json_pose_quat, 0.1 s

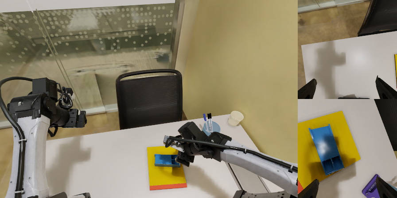R 232 -95 129, 39 29 -88, 90 -31 30, 87. L 266 356 308, 47 1 -88, 2 -100 0, 92. Camera -109 52 817, 70 -1 -71, -1 -100 0
{"right": {"position": [0.232, -0.095, 0.129], "rotation": [0.003, 0.771, 0.587, 0.248], "gripper": 0.087}, "left": {"position": [0.266, 0.356, 0.308], "rotation": [0.003, -0.971, -0.009, -0.241], "gripper": 0.092}}

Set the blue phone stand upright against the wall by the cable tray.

{"right": {"position": [0.227, -0.077, 0.117], "rotation": [0.014, 0.739, 0.627, 0.247]}}
